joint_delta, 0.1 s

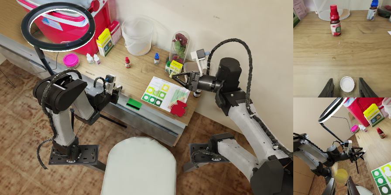R joints 9 52 33 0 -58 29, 235 -127 254, 36 92 -16, 61 -36 -70, 19. L joints -27 112 16 74 1 0, 337 136 20, 82 -43 -38, -46 -89 0, 39. Camera -147 -20 827, 46 1 -89, -1 -100 -1

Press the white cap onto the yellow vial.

R500500500498500500486 L496515512486496502499
